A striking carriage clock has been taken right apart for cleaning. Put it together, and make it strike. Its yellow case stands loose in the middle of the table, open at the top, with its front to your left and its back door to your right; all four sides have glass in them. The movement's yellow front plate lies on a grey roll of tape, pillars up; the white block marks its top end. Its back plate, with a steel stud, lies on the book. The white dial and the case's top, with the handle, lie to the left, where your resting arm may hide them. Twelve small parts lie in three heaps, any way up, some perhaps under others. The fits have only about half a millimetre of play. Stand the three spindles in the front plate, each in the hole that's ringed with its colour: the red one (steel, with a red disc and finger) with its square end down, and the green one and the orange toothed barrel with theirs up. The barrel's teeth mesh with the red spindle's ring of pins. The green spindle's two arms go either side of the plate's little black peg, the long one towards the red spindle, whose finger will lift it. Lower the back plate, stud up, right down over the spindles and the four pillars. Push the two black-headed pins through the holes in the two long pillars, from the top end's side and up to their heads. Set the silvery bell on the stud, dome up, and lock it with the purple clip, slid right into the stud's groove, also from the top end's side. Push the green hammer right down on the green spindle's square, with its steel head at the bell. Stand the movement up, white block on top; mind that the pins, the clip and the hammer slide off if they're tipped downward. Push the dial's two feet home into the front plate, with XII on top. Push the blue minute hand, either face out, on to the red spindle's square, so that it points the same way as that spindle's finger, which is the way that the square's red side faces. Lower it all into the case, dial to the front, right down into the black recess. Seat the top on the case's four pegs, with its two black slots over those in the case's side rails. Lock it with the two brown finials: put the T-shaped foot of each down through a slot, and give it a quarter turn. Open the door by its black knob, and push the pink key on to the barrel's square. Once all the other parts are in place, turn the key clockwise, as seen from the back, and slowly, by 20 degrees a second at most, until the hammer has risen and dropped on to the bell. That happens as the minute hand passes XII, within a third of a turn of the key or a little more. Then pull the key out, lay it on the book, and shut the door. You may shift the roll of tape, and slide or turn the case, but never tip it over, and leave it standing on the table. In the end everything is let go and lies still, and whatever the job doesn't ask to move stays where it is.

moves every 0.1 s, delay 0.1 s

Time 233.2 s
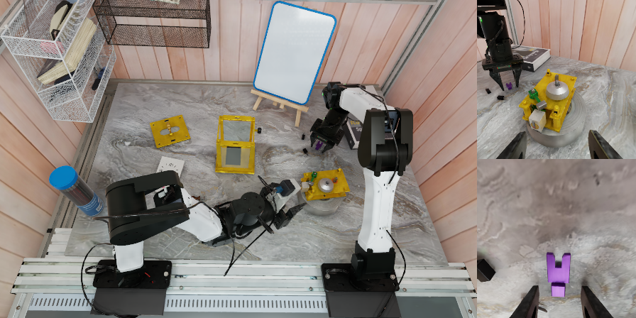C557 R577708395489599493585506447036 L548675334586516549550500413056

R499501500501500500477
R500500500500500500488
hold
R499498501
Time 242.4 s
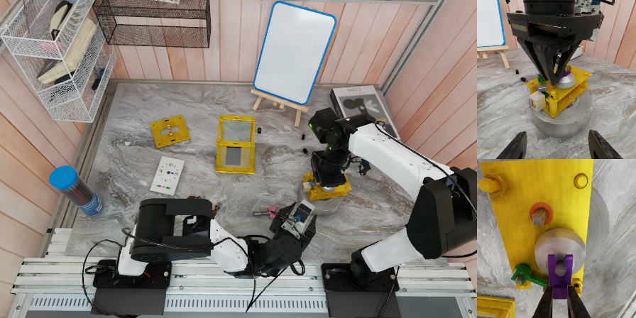C557 R565683347500600500513500401011 L552679325558516580581500441056

R488498497
R488498498
R489498498
R489498499
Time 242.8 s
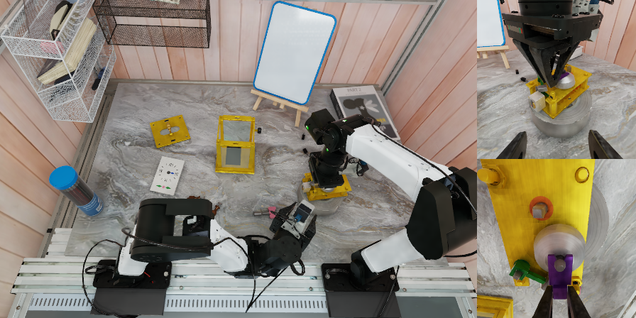C557 R563683346501600501514501401011 L552679325558516580581500441056

R490498499
R491498499
R492498500
R492498500
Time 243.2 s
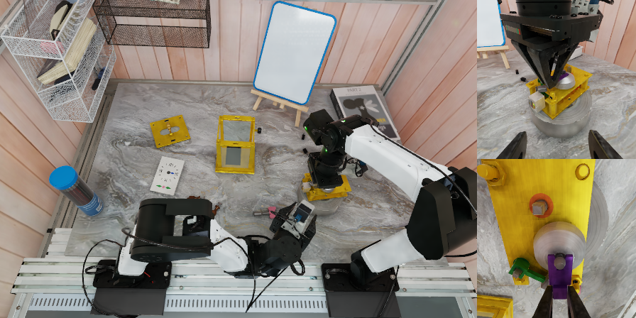C557 R563683346501600501513501401011 L552679325558516580581500441056

R492498500
R492498500
R494498501
R496499501
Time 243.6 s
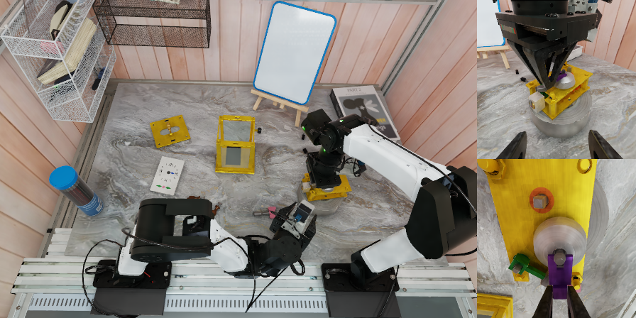C557 R561682346501600501513501401011 L552679325558516580581500441056

hold
R500502499
R501502499
R501502499
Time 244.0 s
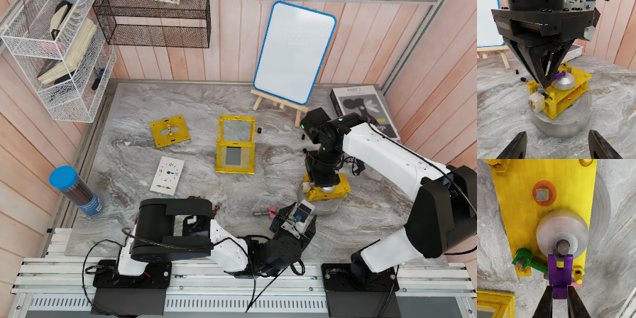C557 R560682346500600501513501401011 L552679325558516580581500441056

R501502499
R501502499
R501502499
R501502499
R501502499
R501502499
R501502498
R502502498
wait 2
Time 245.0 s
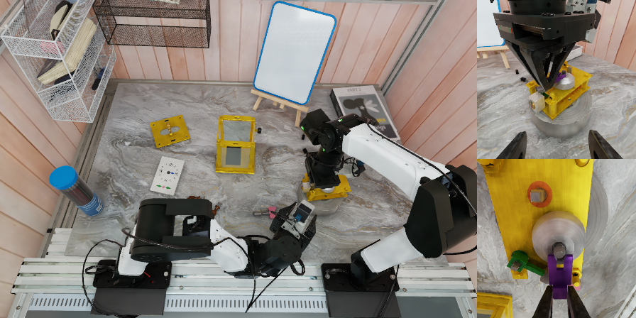C557 R561683345500600499513499401011 L552679325558516580581500441056

hold
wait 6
R501498501
R502498501
R502498501
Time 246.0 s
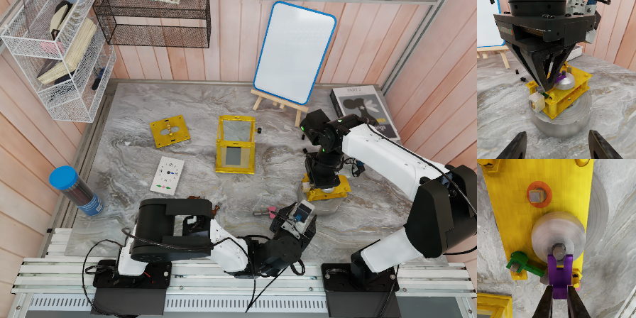C557 R561683345500600500513500401011 L552679325558516580581500441056

R501498501
R501498501
R501498501
R501498501
R501498501
hold
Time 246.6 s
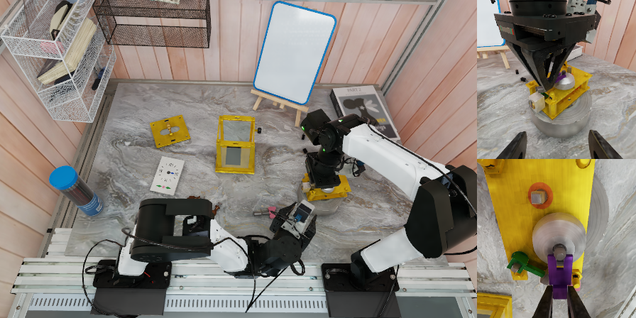C557 R561683346500600500513500401011 L552679325558516580581500441056

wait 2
R500500500
hold
R501501500
R503501500
R504501501
R506502501
R506502501
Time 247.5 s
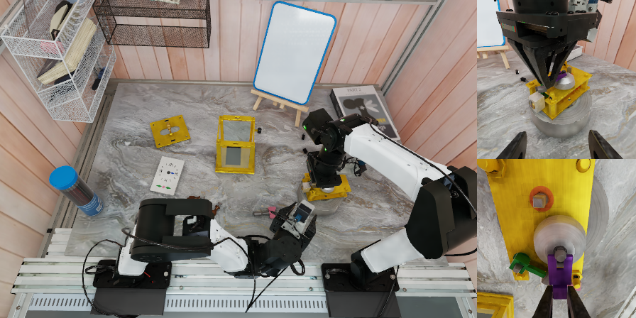C557 R561682346499600500513500401011 L552679325558516580581500441056

R508502501
R509503501
R509503501
R508503500
